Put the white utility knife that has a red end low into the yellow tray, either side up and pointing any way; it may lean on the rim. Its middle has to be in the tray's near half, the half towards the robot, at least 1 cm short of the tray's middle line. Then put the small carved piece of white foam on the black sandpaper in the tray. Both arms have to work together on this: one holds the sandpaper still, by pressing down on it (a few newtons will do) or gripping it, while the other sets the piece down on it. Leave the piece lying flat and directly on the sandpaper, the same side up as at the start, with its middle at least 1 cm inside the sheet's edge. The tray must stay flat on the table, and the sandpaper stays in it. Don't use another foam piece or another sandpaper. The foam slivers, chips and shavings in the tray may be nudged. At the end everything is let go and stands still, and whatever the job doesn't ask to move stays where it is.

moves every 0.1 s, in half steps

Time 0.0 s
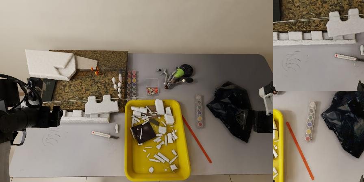C561 R600632299502586552600499497092 L422635303500587550600502497092

L518520500497482496460
L537540503493462495460
L549554500492442491475
L547552499494428493493
L540550498496418493500
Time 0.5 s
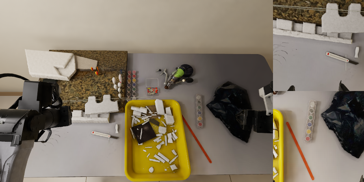C561 R600632299502586552600499497092 L433646303494591542599499516048

L537548501496414493500
L536554505496412493500
L538562508494412493500
L540564506495412495500
L542564504497414495500
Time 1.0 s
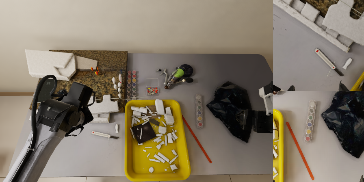C561 R600632299502586552600499497092 L445658304480594529581499559048

L541566502497414495500
L539568500495416495500
L537570501494418493500
L539574500494418493500
L536576499494426493500
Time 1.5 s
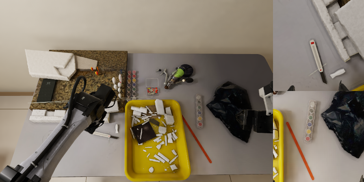C561 R600632299502586552600499497092 L453673305472595512545502589048

L536578497494434493500
L526570497499454494500
L519562494499472494500
L511536494499486496500
L507518494498492498500
